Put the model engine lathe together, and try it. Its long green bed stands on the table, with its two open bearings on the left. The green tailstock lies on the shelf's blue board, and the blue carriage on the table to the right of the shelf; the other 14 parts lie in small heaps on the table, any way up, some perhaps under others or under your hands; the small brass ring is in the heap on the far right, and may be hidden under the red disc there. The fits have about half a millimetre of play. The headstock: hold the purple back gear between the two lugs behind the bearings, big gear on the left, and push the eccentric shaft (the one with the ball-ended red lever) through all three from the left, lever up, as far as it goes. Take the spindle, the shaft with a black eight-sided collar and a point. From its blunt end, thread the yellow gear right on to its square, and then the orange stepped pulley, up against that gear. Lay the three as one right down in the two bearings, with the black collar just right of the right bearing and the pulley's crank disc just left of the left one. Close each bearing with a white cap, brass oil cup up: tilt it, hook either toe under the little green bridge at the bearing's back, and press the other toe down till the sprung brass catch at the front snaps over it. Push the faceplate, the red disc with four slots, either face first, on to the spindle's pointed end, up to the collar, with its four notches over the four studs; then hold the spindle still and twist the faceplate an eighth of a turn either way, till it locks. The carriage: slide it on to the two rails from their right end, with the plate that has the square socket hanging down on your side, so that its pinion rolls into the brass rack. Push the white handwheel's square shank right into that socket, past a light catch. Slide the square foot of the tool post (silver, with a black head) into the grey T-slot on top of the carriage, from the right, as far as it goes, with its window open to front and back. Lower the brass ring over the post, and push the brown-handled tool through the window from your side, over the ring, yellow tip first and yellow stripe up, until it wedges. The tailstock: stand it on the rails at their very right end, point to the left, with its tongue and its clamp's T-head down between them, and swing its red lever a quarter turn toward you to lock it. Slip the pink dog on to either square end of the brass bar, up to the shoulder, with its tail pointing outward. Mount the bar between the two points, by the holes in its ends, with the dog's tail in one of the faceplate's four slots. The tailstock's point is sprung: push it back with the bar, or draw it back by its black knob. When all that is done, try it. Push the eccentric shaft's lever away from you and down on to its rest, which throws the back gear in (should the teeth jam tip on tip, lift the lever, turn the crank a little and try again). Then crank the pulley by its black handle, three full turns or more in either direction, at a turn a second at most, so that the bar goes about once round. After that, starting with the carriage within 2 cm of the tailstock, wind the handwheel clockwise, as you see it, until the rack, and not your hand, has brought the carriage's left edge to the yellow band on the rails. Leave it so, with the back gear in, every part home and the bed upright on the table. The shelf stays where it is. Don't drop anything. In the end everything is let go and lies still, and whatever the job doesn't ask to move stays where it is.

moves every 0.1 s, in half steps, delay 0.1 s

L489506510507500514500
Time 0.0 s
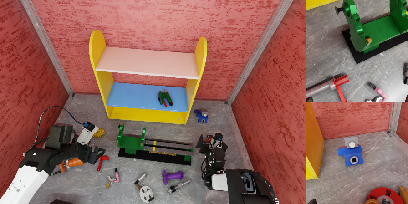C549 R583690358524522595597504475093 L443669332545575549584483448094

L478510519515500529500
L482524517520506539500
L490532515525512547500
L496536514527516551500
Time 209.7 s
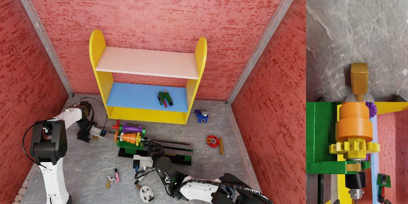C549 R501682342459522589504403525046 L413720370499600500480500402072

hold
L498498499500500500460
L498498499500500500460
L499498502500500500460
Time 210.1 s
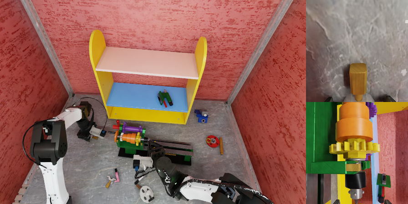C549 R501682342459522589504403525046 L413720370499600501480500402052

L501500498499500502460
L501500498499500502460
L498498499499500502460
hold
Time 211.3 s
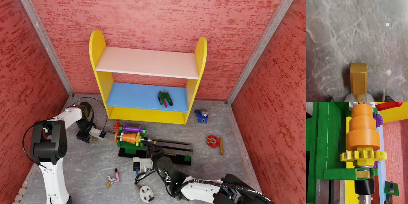C549 R499684340451526583506406533046 L413719367499600494480494402052

R510478478463474538500 L534386510514480466490
R497496479467478529500 L531398508515480469490
R492504478465478525500 L533396504516474468490
R490496482466478528500 L537398502517472466490
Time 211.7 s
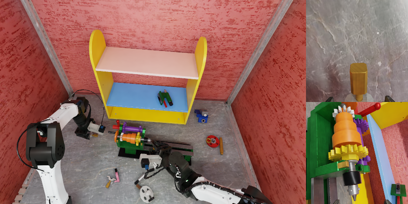C549 R502678338438526574520414546046 L417706367511599498486499401052

R494488487469482525500 L537406502516474468490
R490474489472482529500 L547402504518474464490
R485466490472480529500 L557400503518476461490
R485460493473480530500 L561404506518478461490
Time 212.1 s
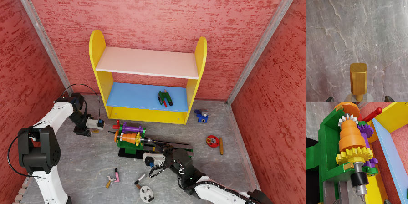C549 R503678337430527566526424559046 L422696366523597504497505400052

R484456495474480529492 L571404505517482459490
R484458492474478529492 L577404506517484459490
R485458490473478528495 L584402506518488457490
R487466491477482521500 L572416506515492465490
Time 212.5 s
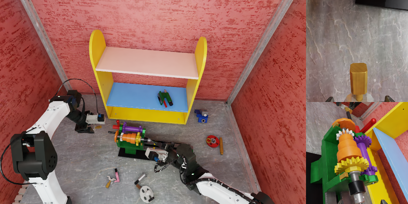C549 R502673337422524558531434569038 L430686366536593511507509401052

R485466490477482521500 L573412504515494465490
R487462491477482521500 L574410503515496462490
R488456492473482523500 L583398501517498459490
R492462495478484519500 L573404502518500464490
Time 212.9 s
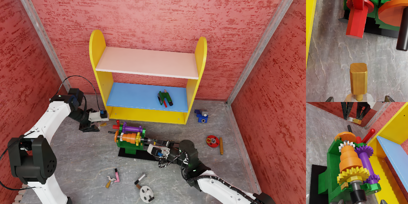C549 R501670337417522552532443575038 L437680365545588513510509401052

R490464494475484520500 L575400498518502464490
R490464494474482519500 L578400493518504461490
R491458496470482521500 L587396490515506458490
R492466497475484517500 L574406493515506462490
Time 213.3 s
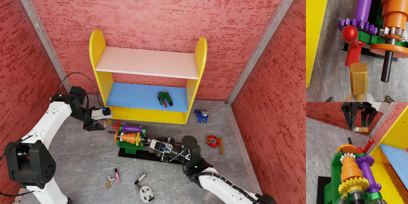C549 R501663337412517544533454582038 L447671362557581514511510401052

R492472497473484516500 L578408490513508461490
R492474497469482516500 L582410486512512460490
R492466502466480519500 L595406478511514457490
R493470500471484515500 L579412484513512461490
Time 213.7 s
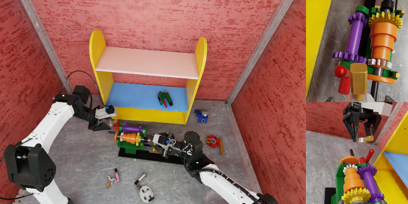C549 R500658337408513537531465588038 L458666359567574510508506400052

R493468500471480515500 L578412481510514459490
R493462500470478517500 L582416476506516457490
R494458506468476517500 L587420472505518456490
R493452507468476517500 L590418470501520453490
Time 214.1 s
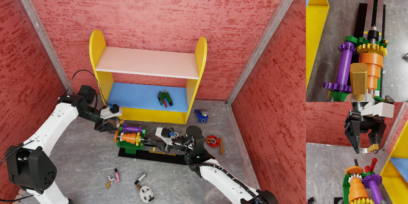C549 R500653338405509529526478594038 L468660355576565504502503400052

R493452507468478517500 L583420470501518453490
R494454510470480517500 L574424474500518455490
R496464507475484513500 L559432478502514461490
R494472510480486509500 L547444478502514468490
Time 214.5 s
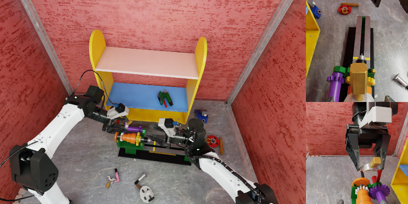C549 R499646339402504520519491598038 L478655351584554496496499400052

R491476511484490506500 L540454478501512472490
R491480513488492504500 L538462477502514475490
R491484513491494503500 L536464478502512478490
R491486513492494502500 L532464480504512479490
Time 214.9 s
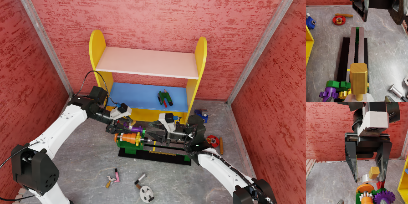C549 R498643340401502516516496599038 L482654348586550491492497400052

R491488513492496502500 L528466482503510481490
R491488513492496502500 L528468482503510481490
R491488513492496502500 L528468482503510481490
R492490512493496503500 L523468486503510481490
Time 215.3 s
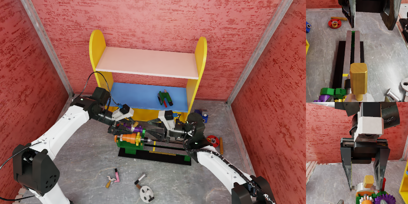C549 R497642342401501515515498599038 L484654346587548488489495401052

R495494508494496501500 L518466490505508482490
R497496505 L514466493506506483490
R497496505 L513468494506506483490
R497496505 L513468494506506483490
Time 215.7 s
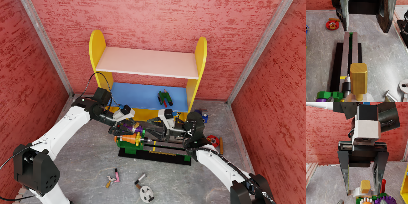C549 R497641342401500514514498599038 L485654346587548488488495401052

R496496507 L513468494506506483490
R497498505 L512470493505506484490
R498504503 L509476494505504489490
R499506502 L504482493503502492490
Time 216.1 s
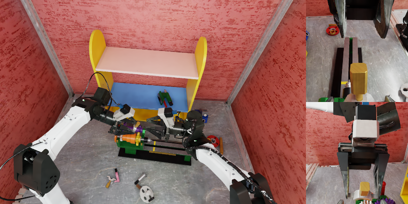C549 R496640343401500513513498599038 L487651346589543486486497401052

R500506500 L500488496
R500504500 L499492497
hold
hold
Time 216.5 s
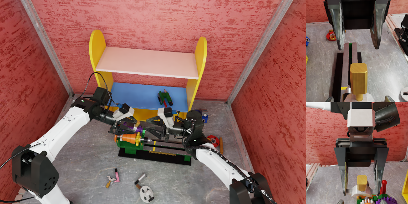C549 R496641343401501513513500599038 L487650345590540486486499401052

hold
hold
hold
R486498503499502497500
R473498504
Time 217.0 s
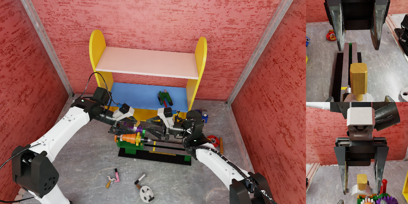C549 R496641343401501513513501599038 L487650345590540486486498401052

R474498507500504496500
R471506508
R475510510499504497500
R476510511
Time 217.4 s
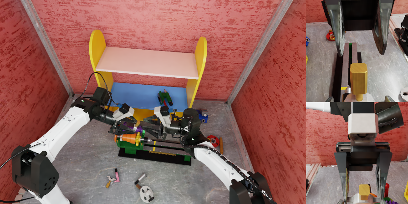C549 R492640343401502512513501599038 L487650345590540486486498401052

R479508510
R480504509
R480502509
R480502509
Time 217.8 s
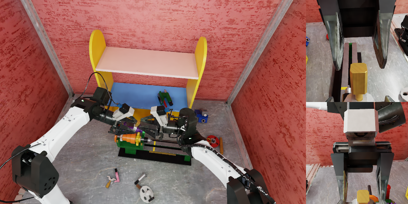C549 R489641344401503512512502599038 L487650345590540486486498401052

R481502507
R484502506
R487502506
R491502506
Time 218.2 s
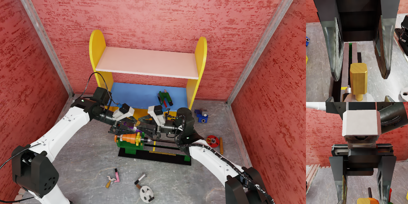C549 R487641344401503513513502599038 L487650345590540486486498401052

R494504506
R497504505
R495504504
R495502504
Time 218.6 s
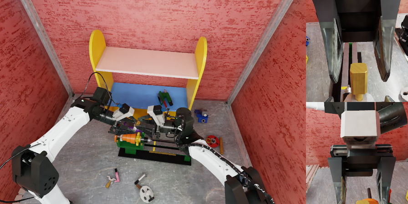C549 R487641344401503513513502599038 L487650345590541486486498401052

hold
hold
hold
R500498500500500500462
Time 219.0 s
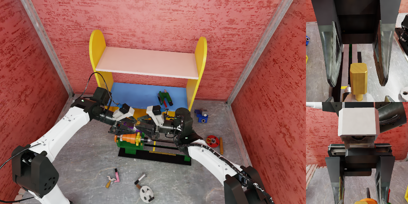C549 R486641345401503514514501599038 L487650345590541486486498401052

R501498498500500500462
R501498498500500500484
R502498501500502500488
R502498501500502500488
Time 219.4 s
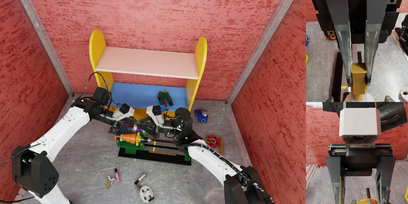C549 R486641345401503514514501599013 L487650345590541487486498401052

R502498501500502500488
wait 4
L500500500500500500520
L500500500500500500520
L500500500500500500518
R500496496
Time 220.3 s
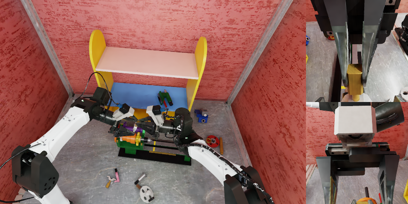C549 R486642346401504516516502599013 L487650345590541486486498401070

R500494493
R500494493
R500494493
R500494493
R500494493
R500494493
R500494493
R499494494
R500494496
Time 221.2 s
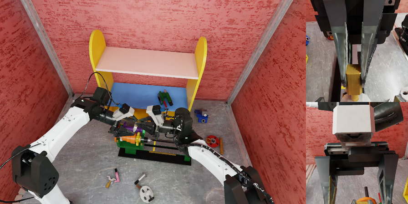C549 R486642345401504516516502599012 L487650345590541486486498401070

R499496497
hold
hold
hold
hold
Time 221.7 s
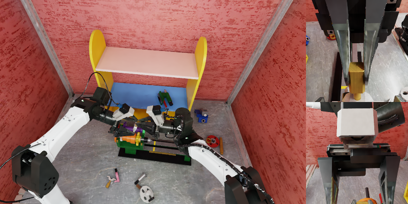C549 R486641345401503515515502599012 L487650345590541486486498401070

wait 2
L486500484496504502500
L473500468492508502500
L454486490493502500500
L444474517497494498500
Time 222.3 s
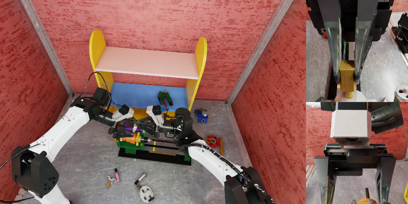C549 R486641344401503513513501599013 L485649342589542484484496401070

R503502507 L430490531486484496500
R505502508 L426520531473478497500
R503502507 L447538516471484498500
R504502505 L447550511465482499500
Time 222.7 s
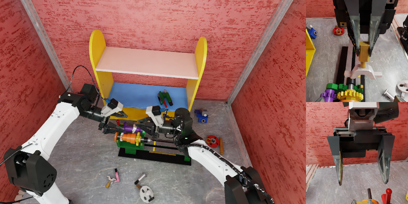C549 R486641344401503513514501599013 L473646348590542493496494400070

L443556511461480498500
L453548510464482496500
L443550515462478497500
L440554516460476496500
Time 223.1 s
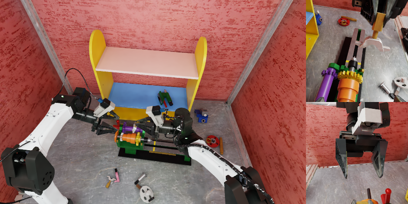C549 R486641344401503514514501599013 L465651350590543498506483402070

L452550512463480495500
L444554514458476495500
L441554514457474496500
L450548511460478496500
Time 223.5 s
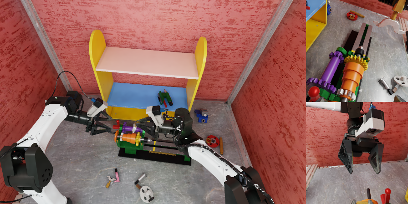C549 R486641344401503514514501599013 L456656353590543503517472406070

R496520500487498494490 L444554514457474496500
R492540502473498490490 L439560513454474497500
R492542502472496489490 L450554508460478496500
R477548509464494486490 L440560512459476497500
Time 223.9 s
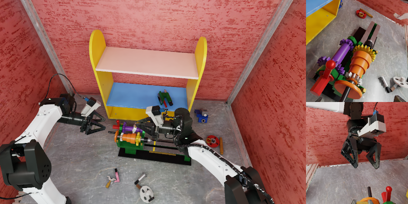C549 R486643344401506514514505599013 L446661357590543510529459414070

R462552518457492482490 L437564509455474500500
R464548519460492484490 L448558507460478500500
R456562517454490482490 L440560509461476498500
R454570513448488481490 L434562510463476498500
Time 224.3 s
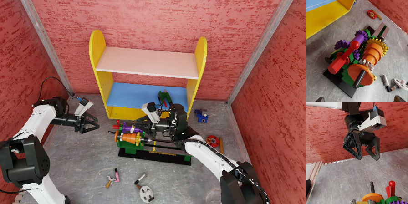C549 R482647347401513511513517598013 L438665359588544515538449423070

R459558512456490484490 L446554506469482497500
R457562508453488481490 L464546501475488498500
R455564504448486481490 L488532492481496500500
R446566510444484480490 L498524492484498499500
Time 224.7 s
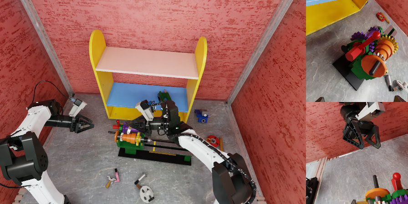C549 R476652351402521506513532594013 L431669361587545519544444430070

R444576507437482479490 L498524492484498499500
R447580501434482477490 L498524492487500499500
R450578496432482476490 L499524490487500499500
R451558502450482485490 L500520493489500498500
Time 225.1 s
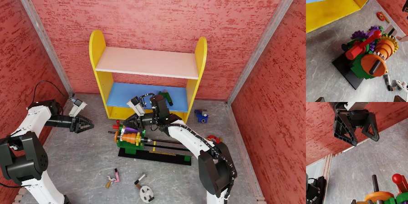C549 R468660356405530496513551585013 L431671361587545518544441432070

R455542504467484493490 L500514493493500500500
R462528504479486499490 L499504497
R466520504487486501490
R474516495487488501490
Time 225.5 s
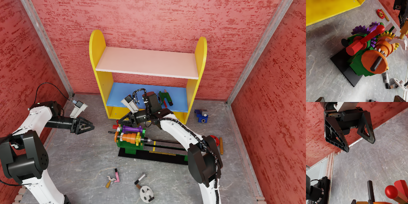C549 R462662360405532492512556582013 L431672360587546516544439434070

R483528486486488500490
R490538479482488498490
R492544478481488497490
R492550478481490497490
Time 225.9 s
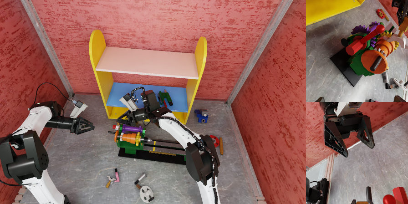C549 R461662361405531492511556582013 L431672360587546516544439434070

R492556478479490496490
R493560477479490496490
R493558477479490496490
R492552478481490497490
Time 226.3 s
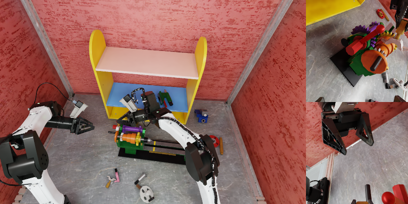C549 R462664361406532491512558581013 L431672360587546516544439434070

R491546480482490498490
R491542480484490499490
R491542480485490497490
R491542480483490496490
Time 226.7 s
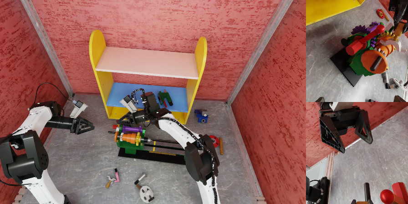C549 R462665361406532491512558580013 L431672360587546516544439434070

R491540480483490496490
R493536481485490497490
R497522486489494498490
R499508490493496500490
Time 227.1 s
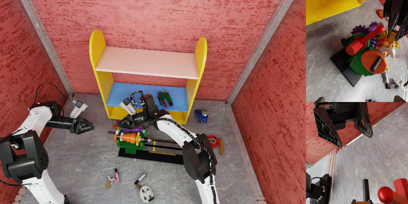C549 R461669359406532486510562578013 L431672360587546516544439434070

R500508493494498498490
R500508493
R499508494
R500510496
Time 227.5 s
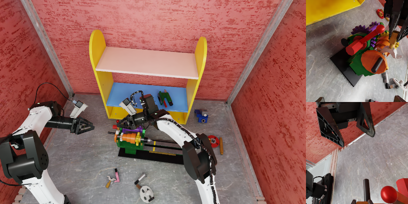C549 R461669359406531485509562578013 L431672360587546516544439434070

R499510497
R499508497
hold
R501490506
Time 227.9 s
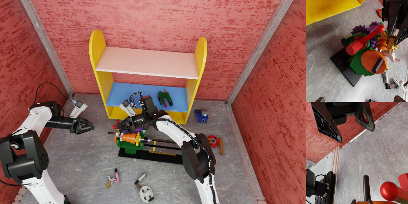C549 R460671357407533483510566575013 L431672360587546516544439434070

R502486508508502503490
R502486508508502503490
R505488510507502504490
R507488514508502505490
R506488513508502505490
R502486511508502505490
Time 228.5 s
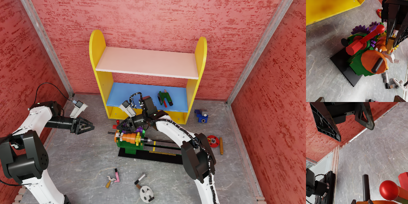C549 R460672357407533483509565575013 L431672360587546516544439434070

R502486508507502504490
R502486508507502504490
R502484508508502503490
R502484508508502503490
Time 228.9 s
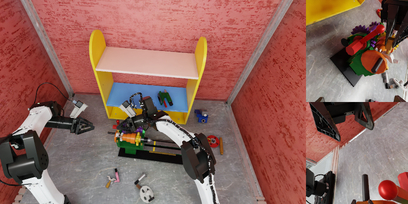C549 R460672357407532483509565575013 L431672360587546516544439434070

R502484508508502503490
R502484508508502503490
R502486508508502503490
R501486506508500503490
R501488503506500502490
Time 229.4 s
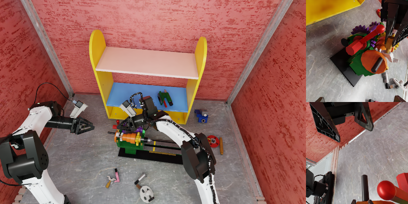C549 R461672358407532484509565576013 L431672360587546516544439434070

R501488503
R499488502
R499488502
R501488503
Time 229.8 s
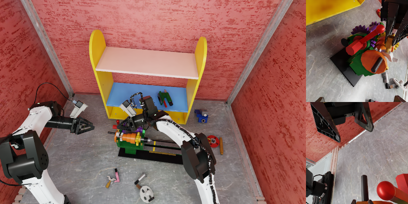C549 R461672358407532484509564577013 L431672360587546516544439434070

R499490502
R501490503
R499490502
R500490500
R500492500
R499494497
